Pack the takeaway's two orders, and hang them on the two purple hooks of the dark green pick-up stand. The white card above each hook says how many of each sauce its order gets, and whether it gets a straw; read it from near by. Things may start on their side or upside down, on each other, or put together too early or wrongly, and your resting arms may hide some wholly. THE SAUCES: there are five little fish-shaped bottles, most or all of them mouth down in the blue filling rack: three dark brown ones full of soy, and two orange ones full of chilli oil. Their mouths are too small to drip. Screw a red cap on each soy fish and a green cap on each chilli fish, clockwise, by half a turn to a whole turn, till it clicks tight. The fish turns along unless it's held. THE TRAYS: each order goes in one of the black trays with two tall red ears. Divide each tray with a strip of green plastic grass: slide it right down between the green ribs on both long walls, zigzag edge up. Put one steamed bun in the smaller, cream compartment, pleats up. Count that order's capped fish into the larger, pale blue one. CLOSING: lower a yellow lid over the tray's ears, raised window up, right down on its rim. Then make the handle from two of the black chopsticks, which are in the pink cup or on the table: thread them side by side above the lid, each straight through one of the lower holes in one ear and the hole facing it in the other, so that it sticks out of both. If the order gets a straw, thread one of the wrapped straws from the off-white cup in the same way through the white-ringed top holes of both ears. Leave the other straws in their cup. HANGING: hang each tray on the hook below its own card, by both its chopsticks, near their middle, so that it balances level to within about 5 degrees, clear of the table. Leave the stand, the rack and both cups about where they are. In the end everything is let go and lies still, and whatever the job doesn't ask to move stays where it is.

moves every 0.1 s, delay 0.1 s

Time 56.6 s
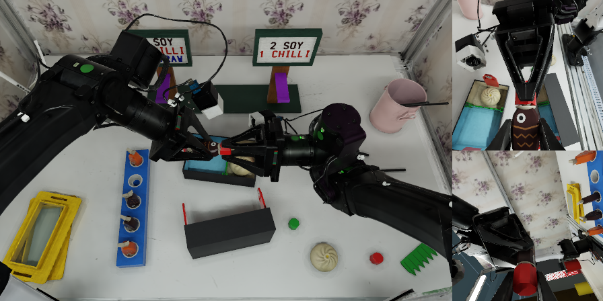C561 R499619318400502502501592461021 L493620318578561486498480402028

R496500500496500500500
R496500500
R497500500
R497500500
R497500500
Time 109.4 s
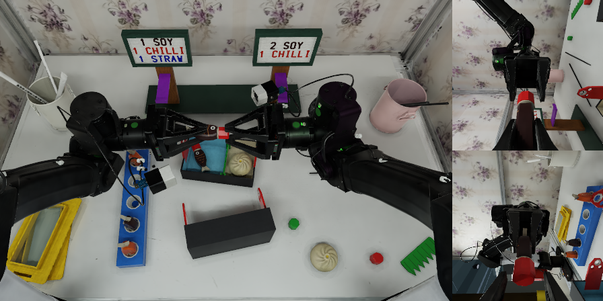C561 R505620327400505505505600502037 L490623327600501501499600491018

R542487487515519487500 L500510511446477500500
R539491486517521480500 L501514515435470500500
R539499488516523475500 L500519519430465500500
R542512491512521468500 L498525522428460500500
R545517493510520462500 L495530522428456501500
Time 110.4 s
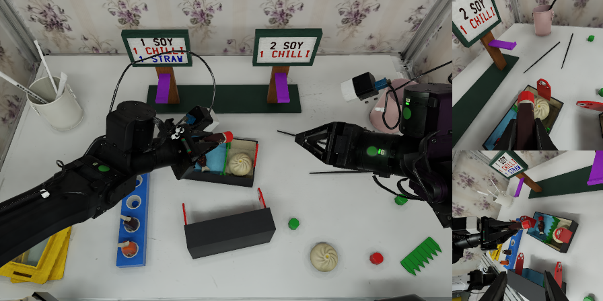C561 R537618319436558550576559529037 L495635333571549550555505417018

R564557476499487434500 L484529522465438505500
R554546480496486445500 L482532520473437506500
R543534483495487456500 L480529519481436507500
R526518488497491472500 L479525518492437508500
R515506492499494484500 L479521517500438509500
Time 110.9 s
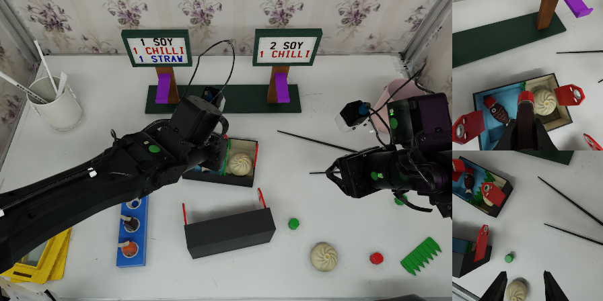C561 R555635313475587542592507539037 L496647339525575561596490473018

R508500494499497492500 L478519516509443509500
R504499495499498495500 L478517516516447509500
R502498496499499497500 L478521513517461508500
R501498497 L481524511515473506500
R500498497 L485524508512484504500
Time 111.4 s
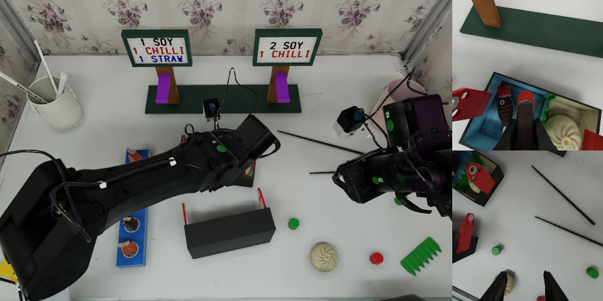C561 R557635312480589541591501542037 L493659342483570569597499525018

R500499498 L490524507509490503500
L493521507507494503500
L495516507506496503500
L496508506506497503500
L496503506505498503500
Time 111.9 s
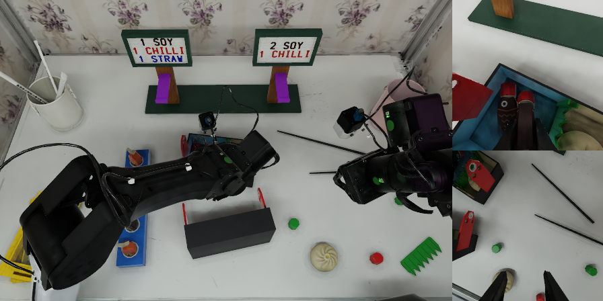C561 R557635312481589540591500542037 L491666343478568570595497532018

L496501505504498504500
L495502504504498505500
L495502503503498505500
L494502504503498505500
L496501503503499504500
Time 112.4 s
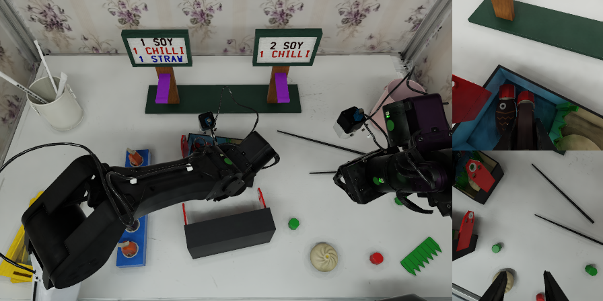C561 R557635312481589540591500542037 L491667344476566571594498533018

L498499503502499503500
L499498502
hold
hold
L501498500
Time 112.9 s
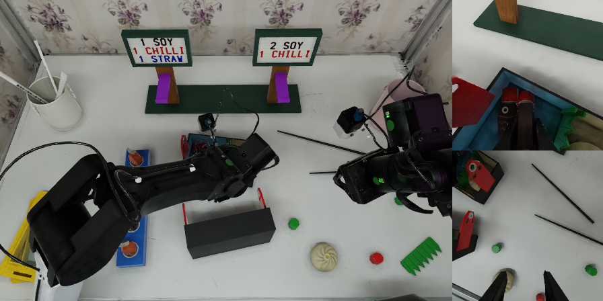C561 R557635312481589540591500542037 L490667345474564572594500534018

hold
L501498500
L501499500
hold
hold
hold
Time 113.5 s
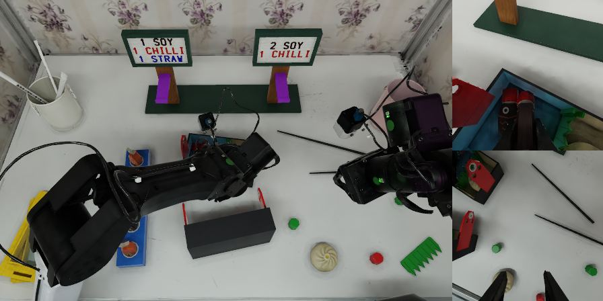C561 R557635312481589540591500542037 L490667345474564572594500534018

hold
L501500500500501499514
L501500500500501499508
hold
hold
hold
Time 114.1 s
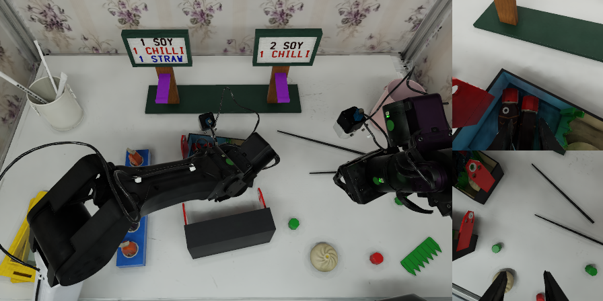C561 R557635312481589540591500542037 L490667345474564573594499534026

hold
hold
R499500500 L500494495
L501488493
R492512495495503498500 L503471487
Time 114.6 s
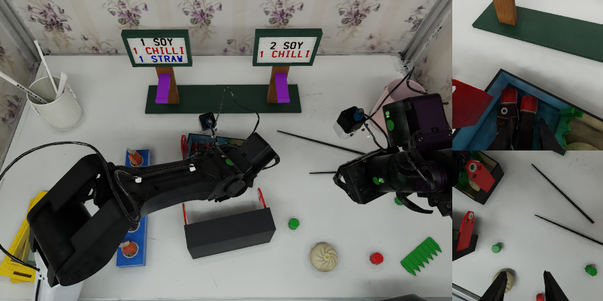C561 R557635312481589541591500542037 L490667344474564573594500533026

R485524491491505497500 L505454483
R475548483482510493500 L497438484497496495500
R472567477475515490500 L488430487494492492500
R471575474472519488500 L457443490482482487500
R474572475473521487500 L428461491470474482500
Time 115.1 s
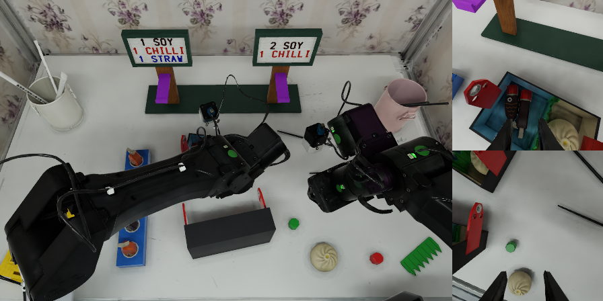C561 R543652306488598518592504539037 L492647340478568570593494536026

R484552482482519489500 L407487491461468478500
R493535487488516492500 L405504486458466473500
R502516493495511495500 L420521479460467469500
R506508494497508496500 L434529477464469466500
R508506494498504496500 L457525480473476470500
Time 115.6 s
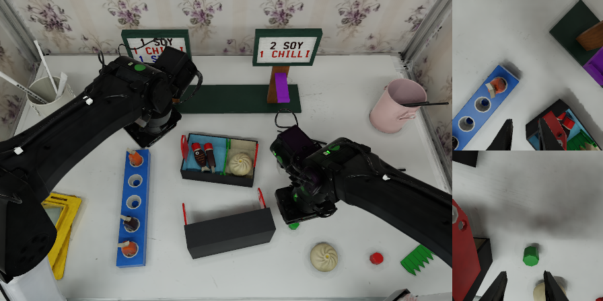C561 R536665303496600503597503524037 L452647345482596523564494576026

R508506493498503495500 L474522482479482476500
R508506493497502495500 L494516484485491484500
R509506492497501495500 L506512486489496490500
R509505493497501496500 L507509488492498495500
R508504493498500496500 L504508490493499497500
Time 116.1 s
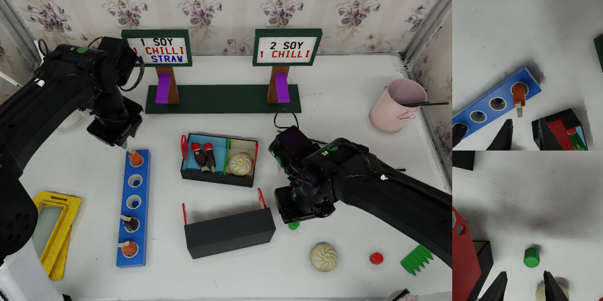C561 R537665302497600503597502522037 L445651343499600508551493586026

R506502496 L502507491493499499500
R504501497 L501507491493498499500
R502500498 L501506492495499499500
L501502496
hold
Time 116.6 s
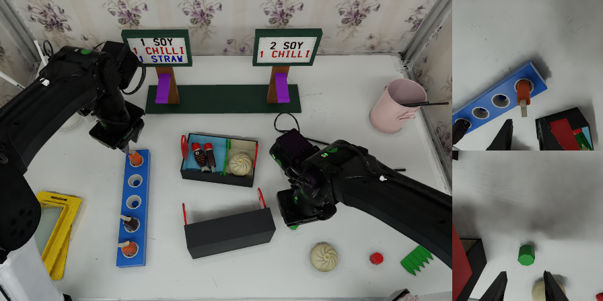C561 R538666301500600502598500522037 L445653341501600503550497586026

hold
hold
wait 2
R499504499500507501500 L498505499500496501507
R499508498500514501500 L496511499500492501507
R499516499500514501500 L496519500500492501505
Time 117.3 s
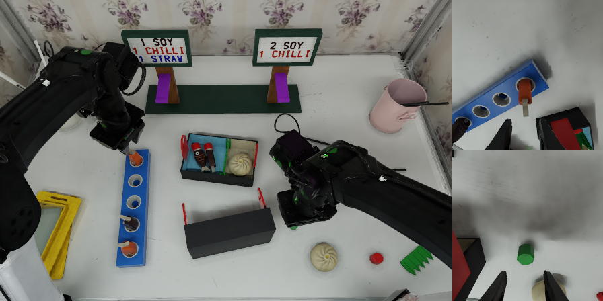C561 R539667300501600500598499518037 L445654339500600501548499588032

R497519501501511502500 L498522504502494501500
R496518504502508502500 L499519507503497500500
R495515506502505502500 L499517508503498500500
R494511507502503502500 L499516509503499500500
R494509507502502502500 L499516508
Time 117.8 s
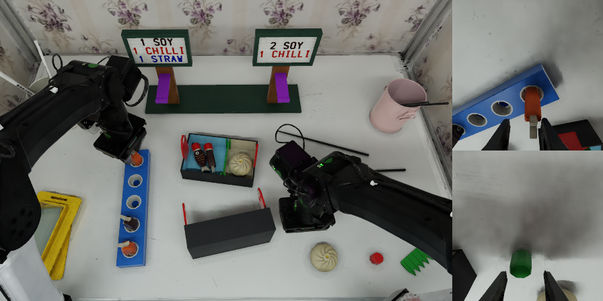C561 R539673299501600500600499509037 L445661339500600501544499590032

R495508505 L499516506
R496507504 L499514506
R496505504 L499510506
R497504503 L499510506
R497503503 L499512505
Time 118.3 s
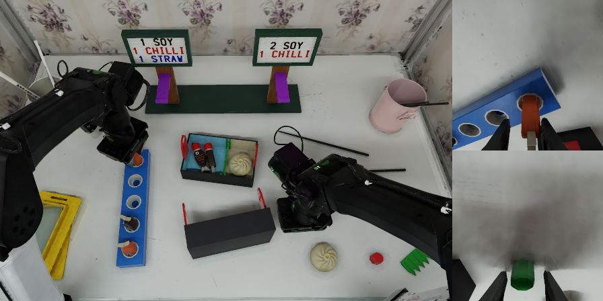C561 R539675300501600501600499508037 L445664339500600501544499590032

R497503503 L498512504
R497502503 L498509504
R497502502 L499506505
R498501502 L499504505
R498500502 L498504504
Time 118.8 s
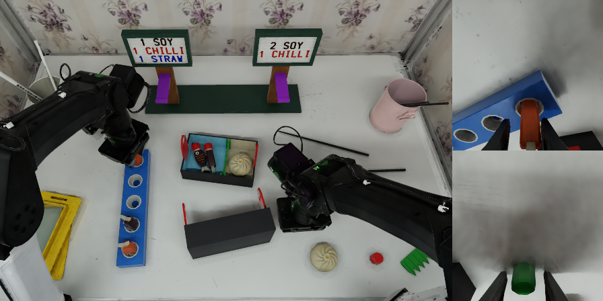C561 R538676300501600501600499508037 L445666339500600501544499590032

L498504504
L498504503
L498503502
L498501501
L498500500
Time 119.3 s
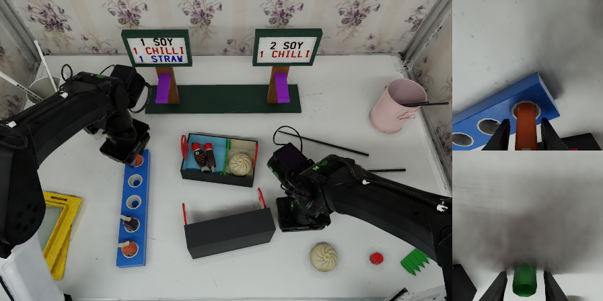C561 R538676300500600501600500508037 L445667340500600502544498590033

L498500500
L498500500
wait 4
R500500500500500500495 L500500499500500500495
R500500500500500500495 L500500499500500500495
R500500500500500500490 L500500499500500500490
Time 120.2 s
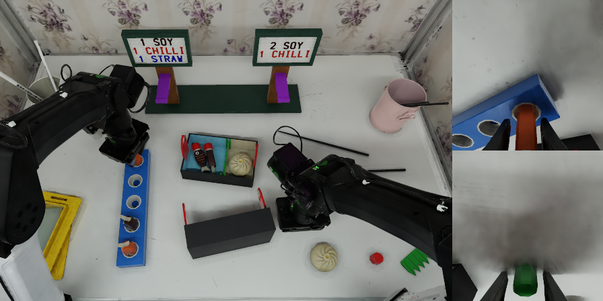C561 R538676300500600501600500508033 L445667340500600502543499590029

R500500500500500500490 L500499501500500500490
R500500501500500500490 L500499501501500500490
R500500500500500500490 L500499501501500500490
R500500500500500500490 L500499500500500500491
R500500501500500500490 L500499500500500500495
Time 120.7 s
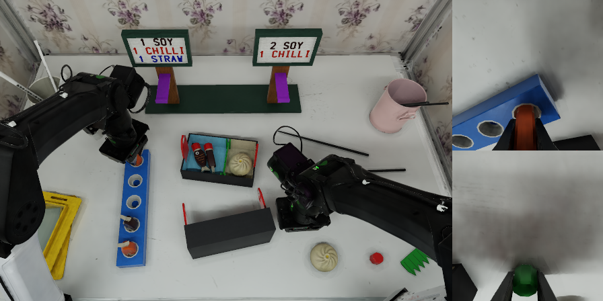C561 R538676300500600501600500508021 L445667340500600502543498590018

R500500501500500500495 L500499500500500500495
R500499501500500500495 L500499500500500500495
R500489501500499502495 L500489500500500500505
R500478501500499503505 L500479499
R497455504503494518500 L506467493506507491500
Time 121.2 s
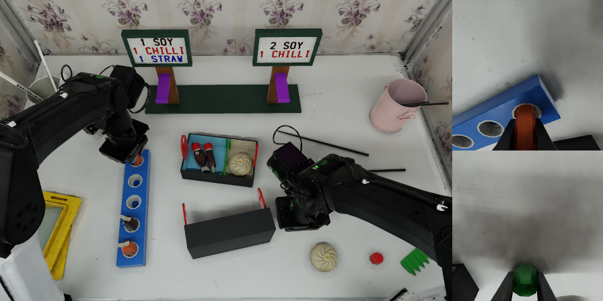C561 R537675301499600501600501508021 L445667340500600502543499590018

R496435505505489533500 L511458487512513482500
R495421507514482545500 L519456478523524471500
R489417506521475551500 L528457475533533464500
R481424503531468549500 L536462476542541462500
R476430503539466546500 L542462485551545463500
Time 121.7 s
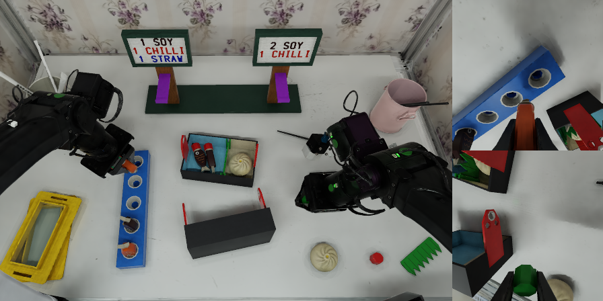C561 R539647306452586518587544524021 L446657326529594517557468576018

R469444505544466539500 L546458496559548467500
R465452510548469534500 L548453501566549471500
R461465517547471529500 L550449509571548475500
R460471522547474526500 L551446513573547478500
R460476525547476523500 L552443518575546481500
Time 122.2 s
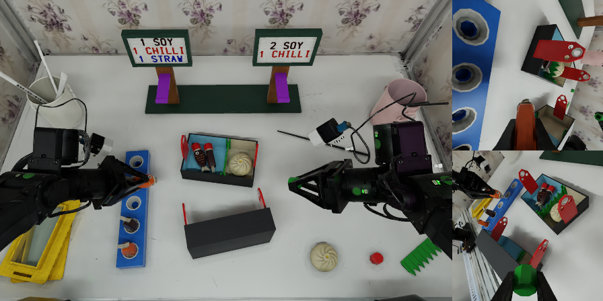C561 R530636311417549529553549569021 L459652319572558538559420511018

R459478524547476522500 L553440520577545482500
R459477524547476521500 L554442517578545484500
R460475523549476521500 L554443512578545485500
R461474521550475520500 L552442507579544486500
R463474517550475519500 L549440505579542486500
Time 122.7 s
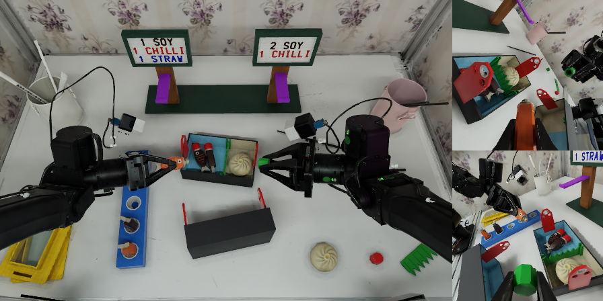C561 R515638322404519519523523595021 L476645326596518524529431434018

R464471512546478517500 L544443501566532488500
R465467509542481515500 L538453494551523491500
R472470500532487511500 L526465488534515494500
R478477496522492507500 L516475490523510496500
R488484494514496504500 L508483494516506497500
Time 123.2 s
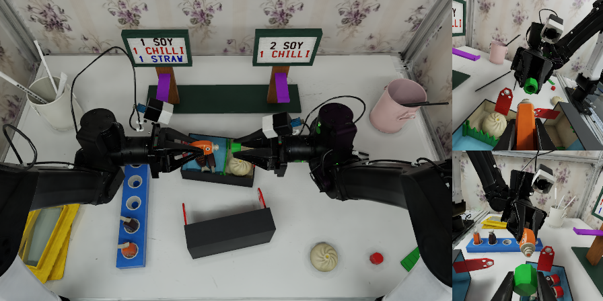C561 R503634327400501502502489599021 L489634327600501503503469405018

R493489496509498503500 L506486495513505497500
R497493498506499502500 L505487496511505497500
R498494499505499502500 L504488496510505498500
R498495499505499502500 L504487496510505498500
R498495499505499502500 L503489496508504498500
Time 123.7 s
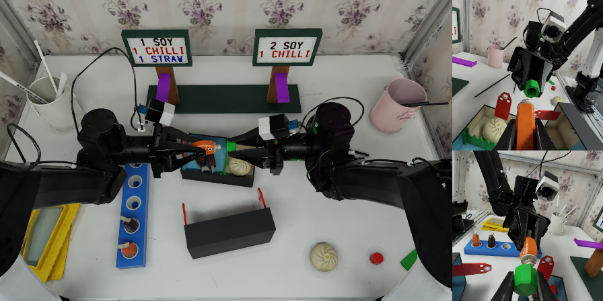C561 R502632326400500501501484599021 L489633327600500501501474403018

R498496498504499501500 L502492497506503499500
R498496498 L502495497504502499500
R499498499 L501498498
hold
hold
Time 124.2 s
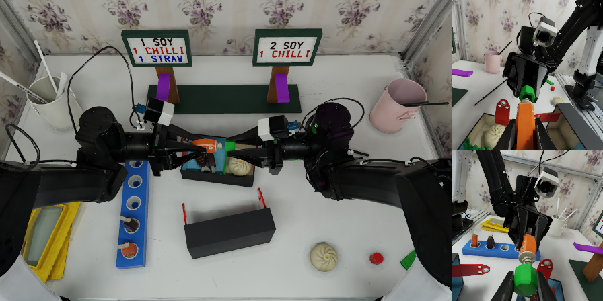C561 R501632326400499500500481598021 L489631326600498498498481402018

hold
hold
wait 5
L500501501
R500499500 L501501501
R497498500 L503501501498499500500
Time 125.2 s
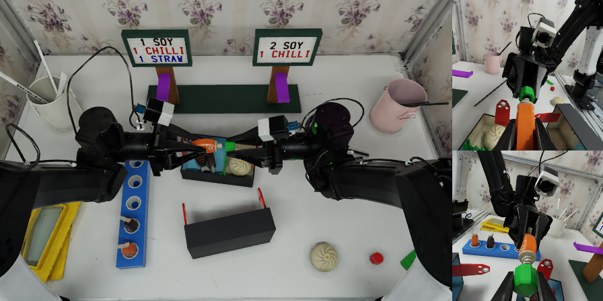C561 R501632326400499500500481598021 L489631326600498498498481402018

R495498501 L505501500
R492498500505500501500 L505501500486500500500
R490499500509500501500 L504501502475499500500
R492501500527501501500 L502501503455499500500
R492501500544501502500 L502501502440499500500
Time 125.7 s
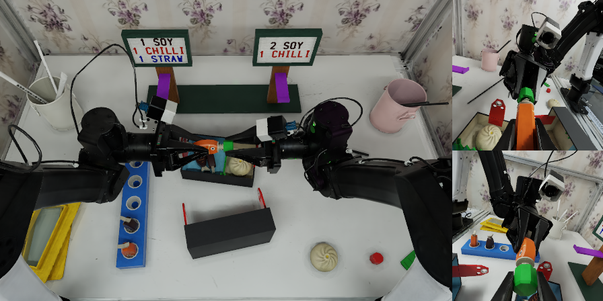C561 R500631326400499500500469595021 L491630326600498498497457410018

R492500500561500502500 L502501502429500499500
R494500500571500502500 L502501502423500499500
R494499499577500502500 L503501501420500499500
R494499499579500502500 L503501501419500499500
R494499498578500502500 L503501501430500500500
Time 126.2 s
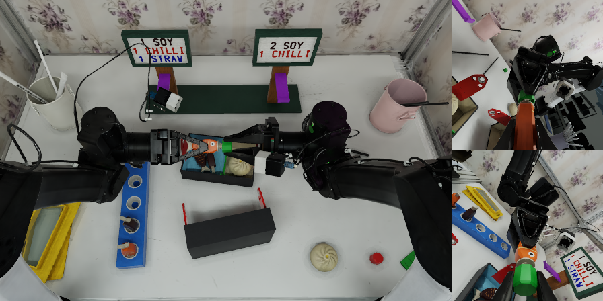C561 R500632327400499499500413549021 L490630327600498501498405468018

R494499498576499502500 L503500501442500500500
R495498498550499502500 L503500501479500500500
R496498498525499501500 L503499501512500500500
R495497498487499501500 L503499501543500501500
R495497498459499500500 L503499501562500501500
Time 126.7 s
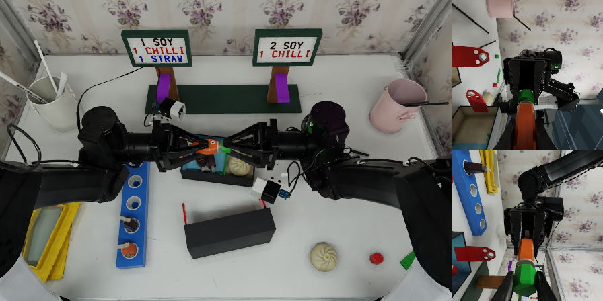C561 R499632328400500499500400500021 L491631327600498501498400492018

R495498498438499500500 L503499501574500501500
R496498498428499499500 L503499501579499501500
R496498498422499499500 L503499501582499501500
R496498498420499499500 L502499501584499501500
R496499498418499499500 L502500501585499501500
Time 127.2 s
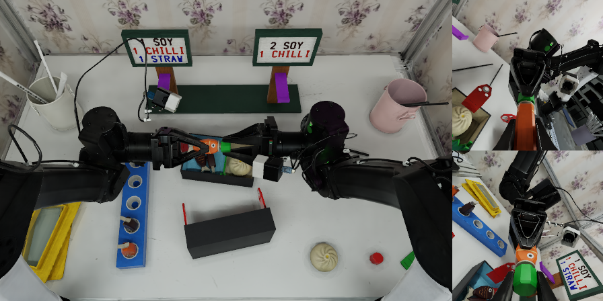C561 R499632327400499500500431572021 L491631326600498499498444417018

R496499499417499499500 L502500500585499501500
R497499499417499499500 L502500500585499501500
R497499499417499499500 L501501500585499502500
R497500499417499499500 L501501500585500502500
R497500500417499499500 L501502500585500502500
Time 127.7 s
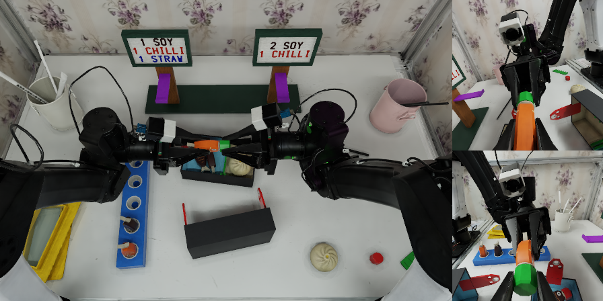C561 R499631326400500501501523597021 L491631326600499498498540408018

R498500500417499499500 L501502500583500502500
R498500500414499499500 L501501500586500502500
R498501499410499499505 L501500500584500501500
R498502498409498499500 L501500500578500501500
R498503497422498499500 L501500500560500501500
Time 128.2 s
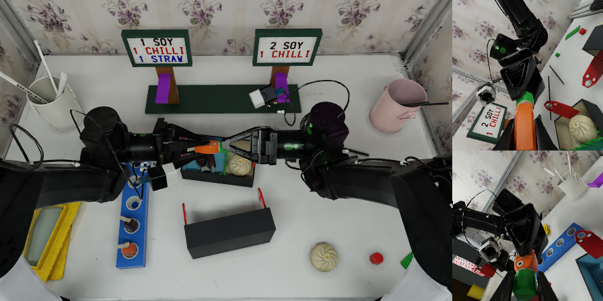C561 R498630328400500504501592538023 L491632326600502498498598478018

R498503495435497499500 L501500501542500501500
R498503495456497500500 L501500501526500500500
R498502495471497500500 L501501502517499500500
R498502495483497500500 L501502503511499500500
R498502495491497500500 L501502503506498501500
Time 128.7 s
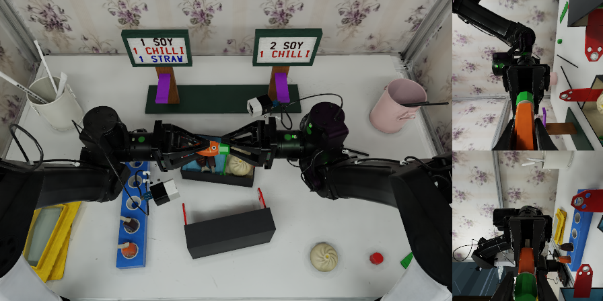C561 R498630328400501503501600497022 L491632326600501496499600505018

R498502495494498500500 L501503504504498501500
R498502495496498501500 L501503504
R498501495497498501500 L501502504
R498500495 L501502504
R498500495501498501505 L501501503
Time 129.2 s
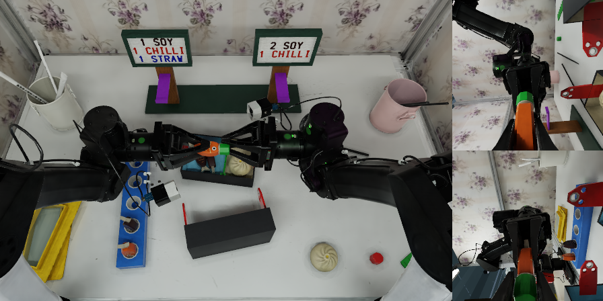C561 R498631328400501504501599490021 L491632326600502497498600509018

R498499494502498501500 L501501503
R498498495502498500500 L500500503
R498498495502498500500 L500500503
R498498495502498500500 L500500503
R498498495502498500500 L500500503
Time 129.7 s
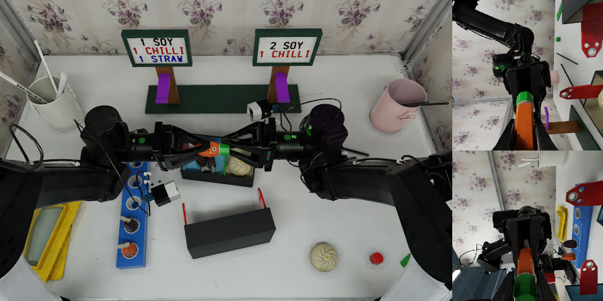C561 R498631328400501504500599490021 L491633326600502496498600509018

R498498495502498500500 L500500503
R498498496502498500500 L500500503
R499498496502498500500 L500500503
R499498496 L500500503
R499498496502498500517 L500500503
R499498496501498500517 L500500503
R500498499501500500511
R508501516500507500500 L499498493500504499500
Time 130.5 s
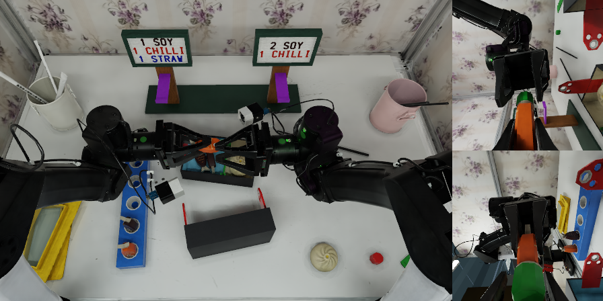C561 R495630321400500492501600492037 L492633329600503504497600507018

R510503521499510500500 L499497490501506499500
R508504519499509500500 L499497490501506499500
R514504515499507500500 L500499493491502500500
R519505509498504499500 L501502496480497500500
R534506503501506498500 L502507502460487501500
